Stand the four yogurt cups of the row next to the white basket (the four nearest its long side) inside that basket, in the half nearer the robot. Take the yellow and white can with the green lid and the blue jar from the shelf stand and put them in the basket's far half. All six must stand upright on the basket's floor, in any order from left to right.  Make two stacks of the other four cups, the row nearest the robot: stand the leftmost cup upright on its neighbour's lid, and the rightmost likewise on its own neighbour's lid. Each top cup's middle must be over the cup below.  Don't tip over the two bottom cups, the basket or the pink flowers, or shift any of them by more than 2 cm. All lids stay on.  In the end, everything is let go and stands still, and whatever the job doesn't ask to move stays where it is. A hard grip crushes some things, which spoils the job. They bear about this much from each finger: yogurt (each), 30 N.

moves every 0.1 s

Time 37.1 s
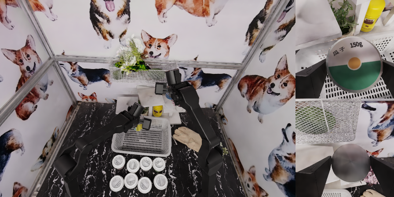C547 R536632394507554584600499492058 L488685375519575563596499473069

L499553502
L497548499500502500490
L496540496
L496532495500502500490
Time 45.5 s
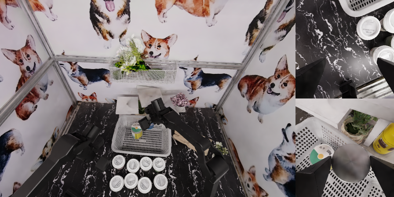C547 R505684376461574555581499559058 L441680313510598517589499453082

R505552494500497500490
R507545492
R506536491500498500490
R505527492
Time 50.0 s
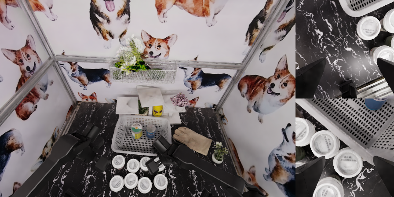C547 R520694318475591532580501560078 L441680313510598517589499454082

R522504469497501495500
R509501488
R502500498
hold
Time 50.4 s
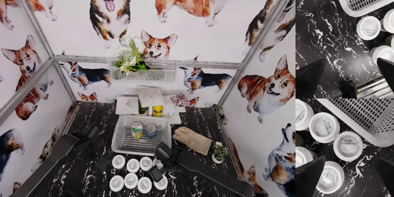C547 R523695313478593531581499559078 L441680313510598517589499454082

hold
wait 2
R499505501
R497511503
R496513504
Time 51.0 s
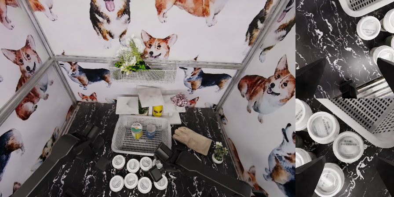C547 R523698313478593531581499559078 L441680313510598517589499454082

R498513504
R498511503
R497510502
R497509502
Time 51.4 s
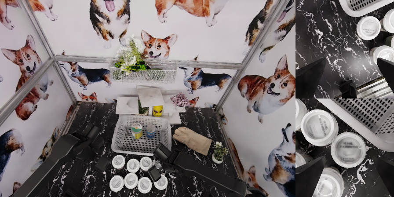C547 R522702315478592531581499559078 L441680313510598517589499454082

R498507501
R499506502
R499506502
R499507502
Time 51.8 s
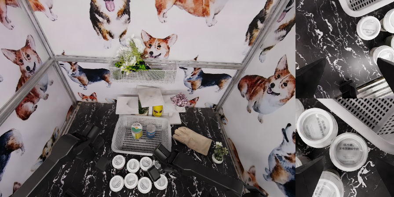C547 R522704315478592531581499559078 L441680313510598517589499454082

R499506502
R498505501
R499505501
R499504501
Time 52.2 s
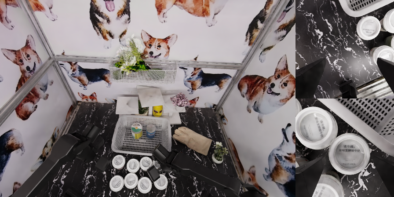C547 R521706316478592531581499559078 L441680313510598517589499454082

R499505501
R499505501
R499505502
R499505502
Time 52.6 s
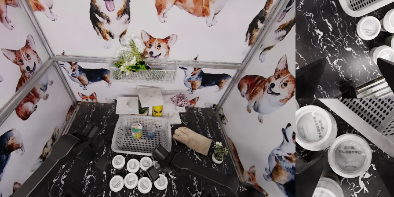C547 R521708317478592531581499559078 L441680313510598517589499454082

R499505501
R499505501
R499505501
R499504500
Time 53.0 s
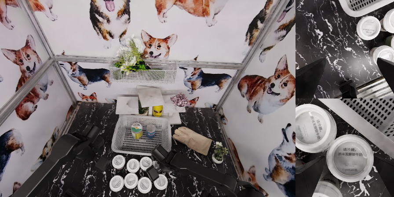C547 R520710317478592531581499559078 L441680313510598517589499454082

R499502500
hold
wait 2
R500501500500499500495
R500501500500499500495
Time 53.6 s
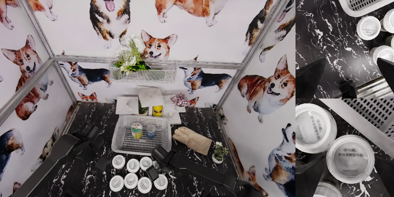C547 R520710317478593531580499559074 L441680313510598517589499454082

R500500499500500500492
R500499501500500501492
R500500500500500500495
R500500500500500500492
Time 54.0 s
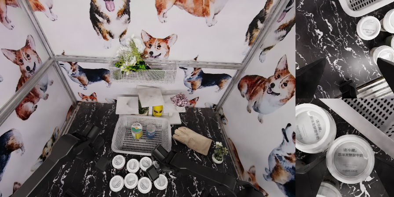C547 R520710317478593531580499560069 L441680313510598517589499454082

R500500500500500500495
R500500500500500500495
R501494498500500500506
R502489495
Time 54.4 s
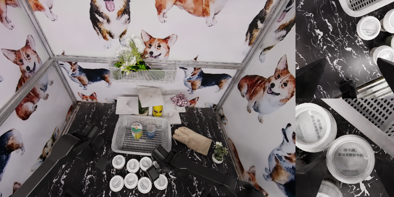C547 R520709316478593530580499560069 L441680313510598517589499454082

R503486494
R504486494
R504486494
R503489495
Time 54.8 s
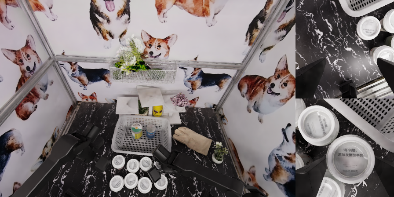C547 R522704314478593530580499560069 L441680313510598517589499454082

R501489498
R500487499
R500484500
R501485500
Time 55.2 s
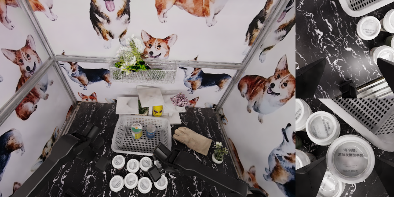C547 R522698314478593530580499560069 L441680313510598517589499454082

R500484500
R500485500
R500484501
R500488500
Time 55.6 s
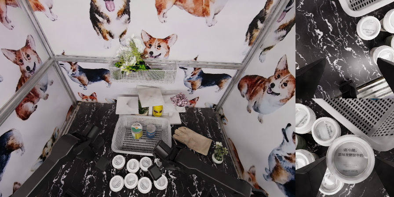C547 R522693314478593530580499560069 L441680313510598517589499454082

R500487500
R500486500
R500485500
R500485500
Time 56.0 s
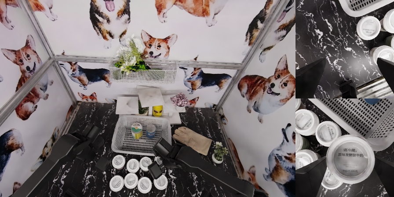C547 R522687314478593531580499560069 L441680313510598517589499454082

R500485500
R500484500
R500485500
R500488500
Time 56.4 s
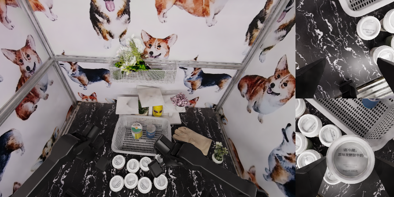C547 R522681314478593531580499560069 L441680313510598517589499454082

R500495500
hold
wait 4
R500500501
R499499503500498499500
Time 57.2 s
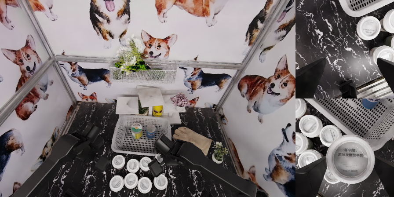C547 R521681314478593530580499560069 L441680313510598517589499454082

R498498505499495498500
R497498509499492498500
R495497512499489498500
R495498515499487497500
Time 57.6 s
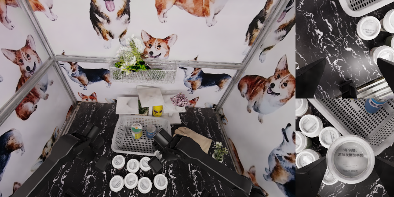C547 R520680318478594526573498569069 L441680313510598517589499454082

R495497517498486497500
R495497520498485497500
R495497522499483498500
R497498524499483499500
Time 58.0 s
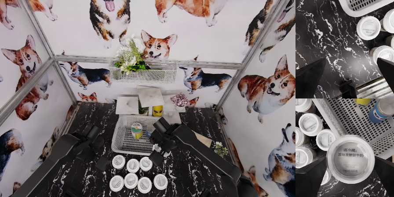C547 R519679326476595519556498583069 L441680313510598517589499454082

R498498525499482500500
R498499527499482501500
R499500527500483501500
R500500527500483502500
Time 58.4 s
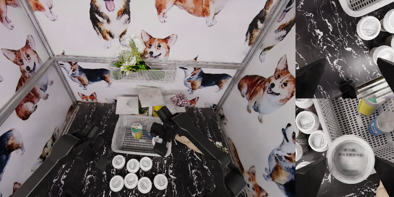C547 R519679337471595510535500594069 L441680313510598517589499454082

R503501526501484502500
R504500525501486503500
R504501523501488503500
R504501520501489504500
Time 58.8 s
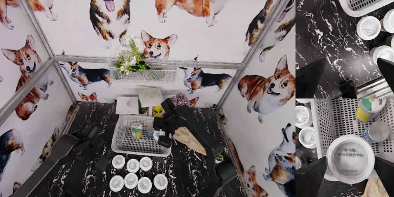C547 R520680346465594505517501599069 L441680313510598517589499454082

R503501516502491503500
R503501512502493502500
R502500507501496501500
R501499503
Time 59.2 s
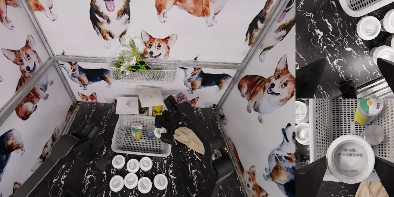C547 R522680350463593504509500600069 L441680313510598517589499454082

hold
hold
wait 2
R499506501
R498522504
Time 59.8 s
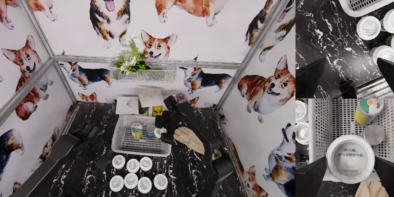C547 R522682351463593504508500600069 L441680313510598517589499454082

R497542506
R498555505
R500557500
R502549496
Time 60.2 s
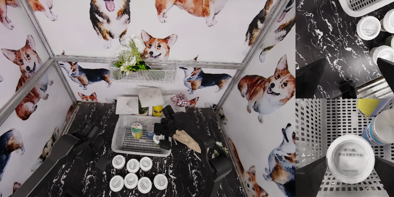C547 R521702351463593503508500600069 L441680313510598517589499454082

R502532496
R502514498
R500502501
hold
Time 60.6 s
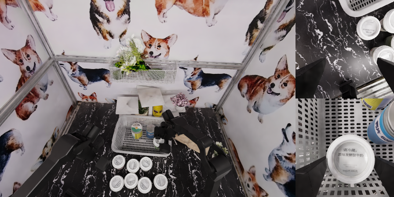C547 R522708350463593504508500600069 L441680313510598517589499454082

hold
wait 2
R500500499500500501514
R501500500500500500514
R500500499500500500509
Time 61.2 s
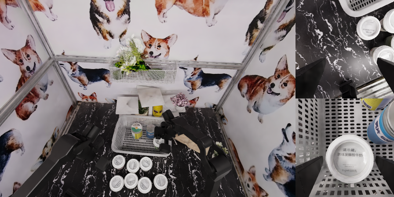C547 R522708350462592504509500600083 L441680313510598517589499454082

hold
hold
hold
hold
R503495500
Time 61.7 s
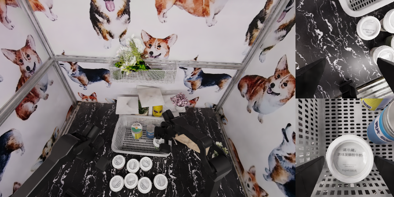C547 R522708350462592504508500600081 L441680313510598517589499454082

R504489499
R506486500
R506486500
R506486500
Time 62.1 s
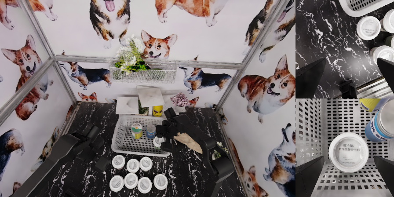C547 R524703350462592504508500600081 L441680313510598517589499454082

R504489499
R502495500
hold
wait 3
R501498499499502499500
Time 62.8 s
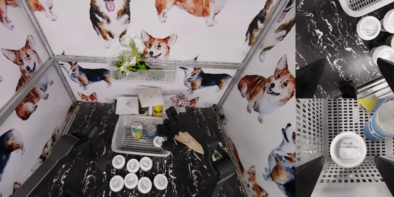C547 R525700350462592504509499600081 L441680313510598517589499454082

R504492496498505499500
R510484492498510498500
R515477486498516497500
R520472481497520496500
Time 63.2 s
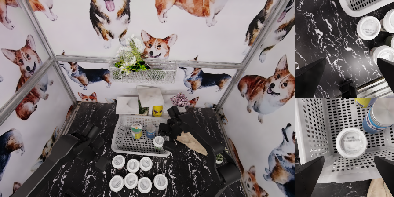C547 R529693346466594507524502597081 L441680313510598517589499454082

R523469476497523496500
R527467472497526496500
R529468469497527496500
R531470467498528497500
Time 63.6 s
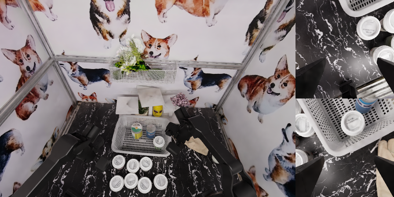C547 R539680334475596514556503583081 L441680313510598517589499454082

R531472465499529497500
R530475464499528498500
R529479466499526498500
R527484469500522498500
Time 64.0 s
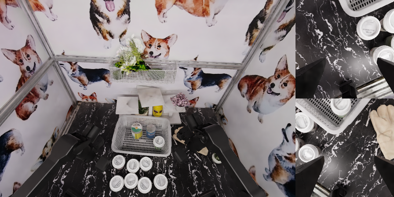C547 R550670320485597520583501556081 L441680313510598517589499454082

R522488474501519499500
R517492480501514500500
R510495488501508500500
R504499495500503500500
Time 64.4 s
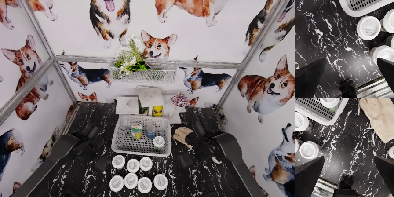C547 R556667313489597524591500542081 L441680313510598517589499454082

hold
hold
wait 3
L503503502500501499500
L510510507502505498500
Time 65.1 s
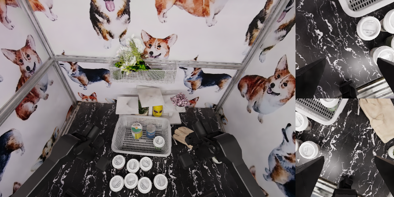C547 R556667313490597524591500542081 L442681313510598518588499453082

L519520511504509498500
L527528513506513497500
L531532512507515496500
L532534509507515495500
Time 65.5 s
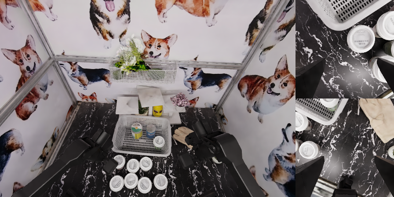C547 R556667313490597524591500542081 L452692317519596523578499438082

L529531505506514495500
L523525501505511496500
L514515500503507498500
L506507500501503499500
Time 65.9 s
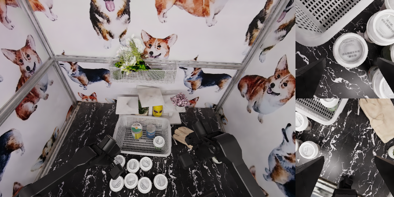C547 R556667313490597524591500542081 L460700318527593525569499428082

hold
hold
hold
hold
L503506503
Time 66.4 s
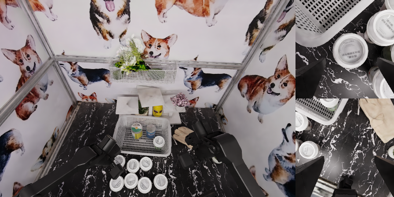C547 R556667313490597524591500542081 L460701318527593525569499428082

L508519508
L510530510
L509527508
L504514503
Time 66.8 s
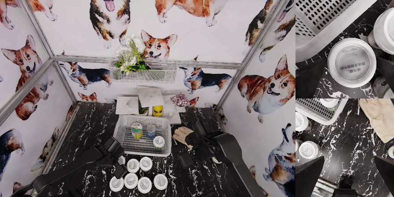C547 R556667313490597524591500542081 L464710321528593525569499428082

L501503501
hold
hold
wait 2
L500500500500500501495
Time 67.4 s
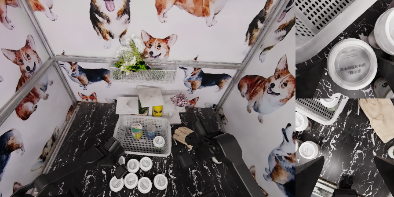C547 R556667313490597524591500542081 L464710321527593525569499428082

L500500500500501501495
L500501500500500500492
L500500500500500500492
L500500500500500500492
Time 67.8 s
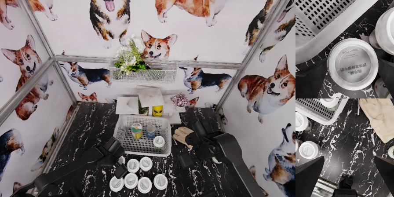C547 R556667313490597524591500542081 L464711321527593525569499428072

L500500500500500500492
L500500499500500500495
L501500500500500500495
L498495499500500500506
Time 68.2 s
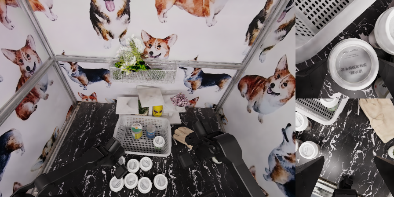C547 R556667313490597524591500542081 L464710321527593525569499428071

L497488498
L496485497
L496485498
L496486497
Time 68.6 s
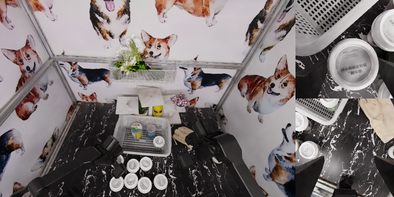C547 R556667313490597524591500542081 L462705320527593525569499428071

L497489499
L499489499
L500486500
L501484500
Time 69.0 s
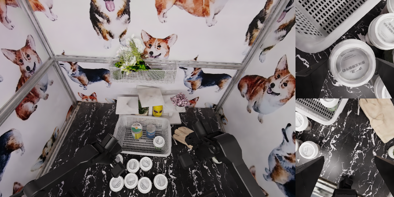C547 R556667313490597524591500542081 L461700320527593525569499428070

L500485500
L500484500
L500484500
L500484499
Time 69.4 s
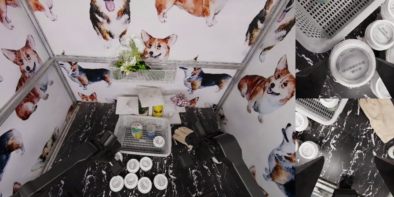C547 R556667313490597524591500542081 L461694320527593525569499428070

L500488500
L501488500
L500487500
L499485500
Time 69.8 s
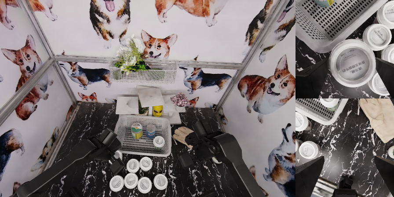C547 R556667313490597524591500542081 L462689320527593525569499428070

L499485500
L500484500
L500484499
L500485500
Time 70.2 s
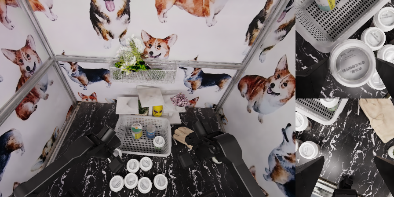C547 R556667313490597524591500542081 L461683320527593525569499428070

L500489500
L500494500
hold
hold
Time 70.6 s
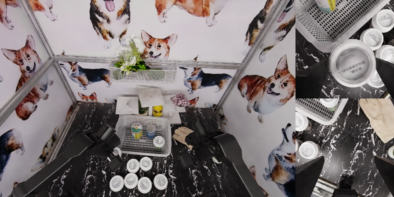C547 R556667313490597524591500542081 L461681320527593525569499428070

hold
L501500502500499501500
L504497507499495500500
L509495514498489500500
L513494521498483500500
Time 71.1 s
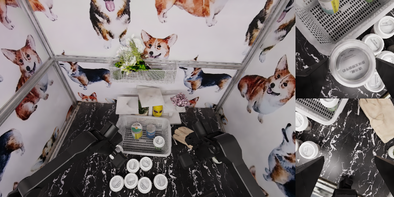C547 R556667313490597524591500542081 L464680324524594526576499435070

L517494525498480501500
L520494529498477500500
L523496531499475500500
L525499530500475499500
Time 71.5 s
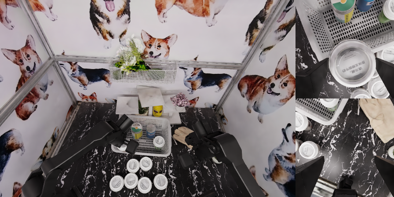C547 R556667313490597524591500542081 L473679335513595530592499462070

L526502528501476499500
L524502526502478499500
L521503521503482499500
L517503516502486499500
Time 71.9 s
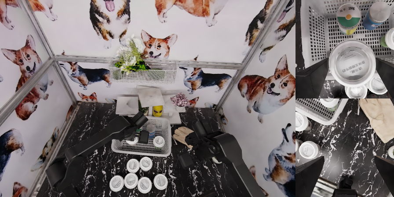C547 R556667313490597524591500542081 L482680344504593535599500489070

L511503509501492499500
L505501504501497499500
hold
hold
